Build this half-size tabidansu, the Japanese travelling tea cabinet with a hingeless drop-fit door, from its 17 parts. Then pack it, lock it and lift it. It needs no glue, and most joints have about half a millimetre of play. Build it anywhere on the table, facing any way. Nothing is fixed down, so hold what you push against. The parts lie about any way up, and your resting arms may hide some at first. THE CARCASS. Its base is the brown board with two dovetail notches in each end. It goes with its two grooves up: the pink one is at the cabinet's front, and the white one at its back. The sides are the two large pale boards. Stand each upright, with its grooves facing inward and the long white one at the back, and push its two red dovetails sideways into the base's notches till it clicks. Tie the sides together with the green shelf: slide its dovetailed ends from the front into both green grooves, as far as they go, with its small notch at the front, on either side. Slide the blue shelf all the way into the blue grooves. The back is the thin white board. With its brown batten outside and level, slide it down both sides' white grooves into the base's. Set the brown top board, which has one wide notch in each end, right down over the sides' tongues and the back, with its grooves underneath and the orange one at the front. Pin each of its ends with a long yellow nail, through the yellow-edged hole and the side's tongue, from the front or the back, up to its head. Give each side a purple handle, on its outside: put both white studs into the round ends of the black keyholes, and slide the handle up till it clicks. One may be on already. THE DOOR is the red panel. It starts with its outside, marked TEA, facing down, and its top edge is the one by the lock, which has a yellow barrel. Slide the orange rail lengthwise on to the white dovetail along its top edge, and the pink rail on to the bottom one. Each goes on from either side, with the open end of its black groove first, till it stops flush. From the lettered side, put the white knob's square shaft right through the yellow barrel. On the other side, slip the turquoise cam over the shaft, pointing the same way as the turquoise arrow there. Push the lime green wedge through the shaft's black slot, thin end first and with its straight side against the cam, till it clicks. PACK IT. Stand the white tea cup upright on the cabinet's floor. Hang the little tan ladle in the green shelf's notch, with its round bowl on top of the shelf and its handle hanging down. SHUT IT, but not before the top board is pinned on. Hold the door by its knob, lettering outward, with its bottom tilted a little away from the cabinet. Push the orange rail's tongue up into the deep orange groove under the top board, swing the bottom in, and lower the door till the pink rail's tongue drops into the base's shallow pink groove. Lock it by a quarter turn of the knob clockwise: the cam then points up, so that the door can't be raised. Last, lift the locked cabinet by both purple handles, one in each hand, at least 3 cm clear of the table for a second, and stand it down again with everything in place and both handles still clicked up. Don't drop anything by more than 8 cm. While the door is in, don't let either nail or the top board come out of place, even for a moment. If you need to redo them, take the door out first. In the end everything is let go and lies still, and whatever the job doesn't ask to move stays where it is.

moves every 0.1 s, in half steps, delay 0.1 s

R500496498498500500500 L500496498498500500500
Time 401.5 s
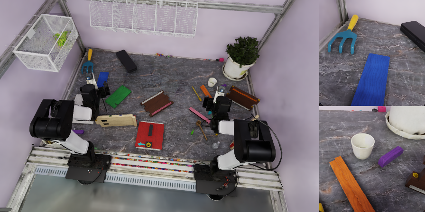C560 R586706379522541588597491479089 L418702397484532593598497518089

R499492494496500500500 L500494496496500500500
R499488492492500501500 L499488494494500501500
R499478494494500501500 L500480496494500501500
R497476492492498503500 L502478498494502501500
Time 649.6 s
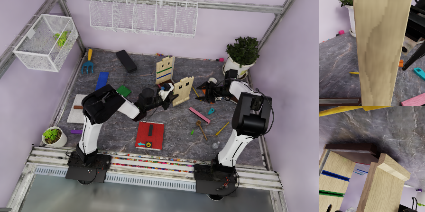C560 R558704383428562531485530406052 L530700379588513546547499412012

R493510507487496508500 L492516503
R491510505489496507500 L494508503
R490510503489496507500 L496504500
R490510503489496507500 L498504498
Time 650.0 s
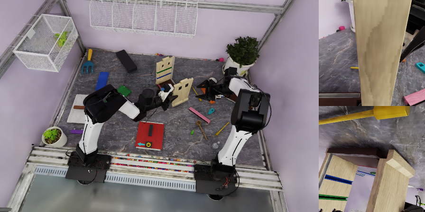C560 R559705387427562529485527405052 L530702379587514547547500412012

R488510503489496507500 L498506498
R488510503489496507500 L498504498
R487508495489496507500
R485508490489496507500
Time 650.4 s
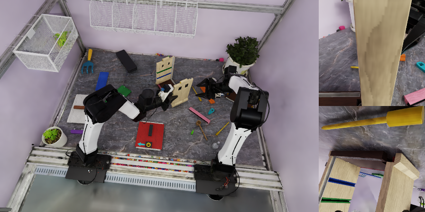C560 R560706389427562528485526405052 L530702379587515547547500412012

R484506486491496507500
R485506488491496507500
R485506488493496507500
R485506488493496507500
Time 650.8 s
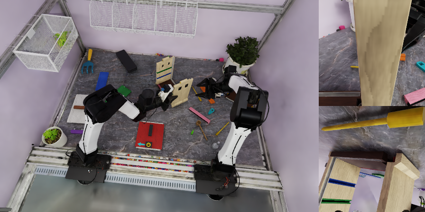C560 R560706389427562528485525404052 L529702379587515547547500412012

R487506489492498505500
R491504491494498505500
R495502494
hold
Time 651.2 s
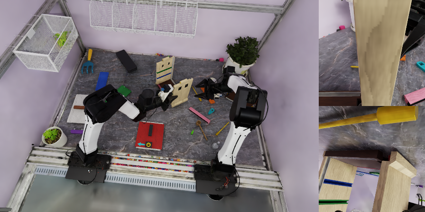C560 R558707388425561525486522403052 L529702379587515547547500412012

hold
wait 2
L496502504498498500490
L495504509
L493504509
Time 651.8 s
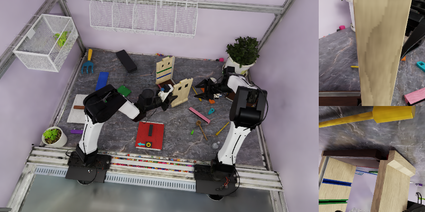C560 R558707388425561524486521403052 L529702379587515547547500412012

L495504507
L498504504
L500504502
L500504504
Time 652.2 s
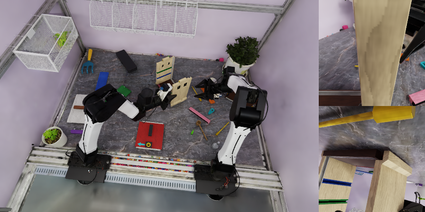C560 R558707388425561524486521403052 L528703381586515548549500413012

L498504504
L500504504
hold
hold
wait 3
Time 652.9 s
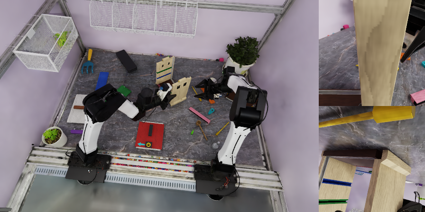C560 R558707388425561524486521403052 L528703381586515548549500413012

hold
L504498500
L504498500
L504498500
L504498500
hold
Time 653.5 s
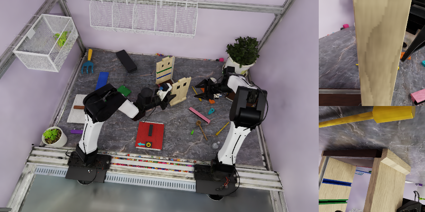C560 R558707388425561524486521403052 L528703381586515548549500413012

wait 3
L498498502
L499494506
L497496506
L497498506
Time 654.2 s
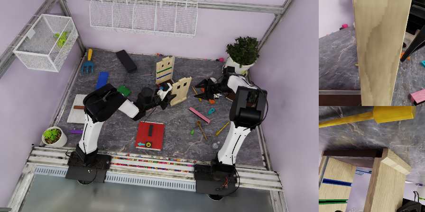C560 R558707388425561524486521403052 L528703382587515547548500412012

L495498507
L495500507
L495498507
L494498505
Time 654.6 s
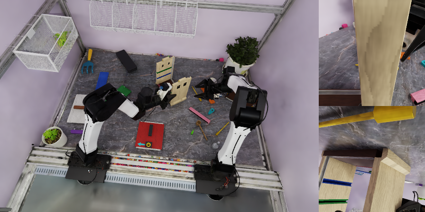C560 R558707388425561524486521403052 L528703382587516547548500412012

L494496505
L494494505
L495496507
L495498507
L495498507
L495498509
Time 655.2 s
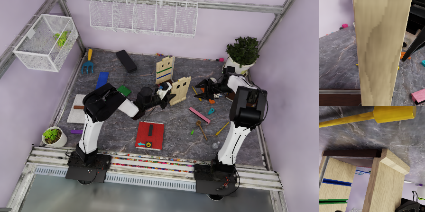C560 R558707388425561524486521403052 L527703382587516547547500412012

L497498506
L497496506
L497498508
L497496508
L497496506
L497496506
L497498506
L496498504
L496498504
L498496502
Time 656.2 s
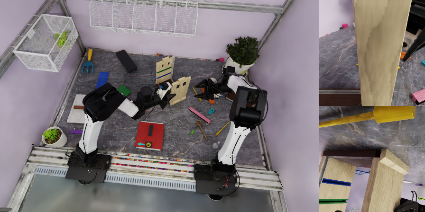C560 R558707388425561524486521403052 L527703383587516547547499412012

hold
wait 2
L500498500502498500530
L500498500502498500530
L500500500502500500523
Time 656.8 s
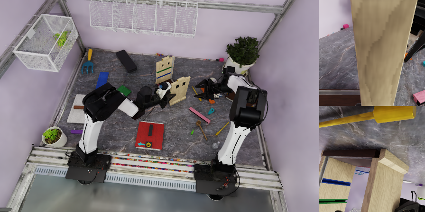C560 R558707388425561524486521403052 L527702383587514548548500412029

L499512494
L499516492496502504500
L499516492496502504500
L499516492496502504500
L501516492496502504500
L499516492496502504500
L499516494494502505500
L499516494494500505500
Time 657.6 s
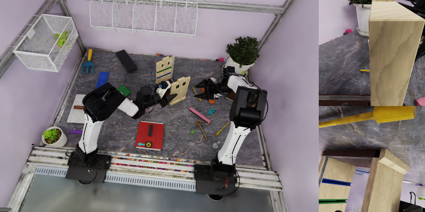C560 R558707388425561524486521403052 L527701384586512549549501413040

L499514494
L499508494
hold
hold
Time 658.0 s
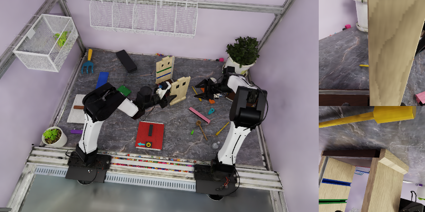C560 R558707388425561524486521403052 L527703384586515548549500413040

L500496500
L500494500
L500494500
L500496500
L500494500
L500496500
L500494502
L500494502
L502494500
L502494500
L502494500
L500494502
L500494502
L500496502
L502496500
L502496500
L494494497
L485494494
L479494488
L476494485
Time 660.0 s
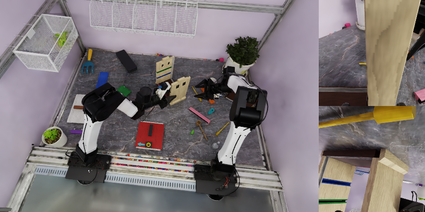C560 R558707388425561524486521403052 L526703383586516548549500413040

L476492487
L475488489
L475486493
L477486493
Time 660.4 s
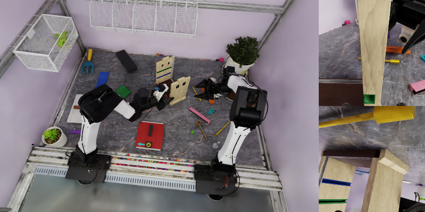C560 R558707388425561524486521403052 L522703380586517548549500413040

L481488494
L483490492
L483490492
L481490492
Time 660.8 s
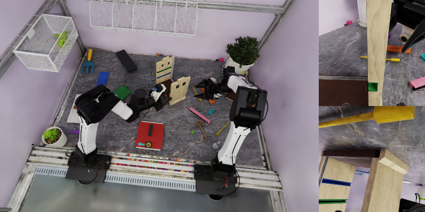C560 R558707388425561524486521403052 L519703379585517549550500413040

L487490493
L494490497
L498494498
L498494498
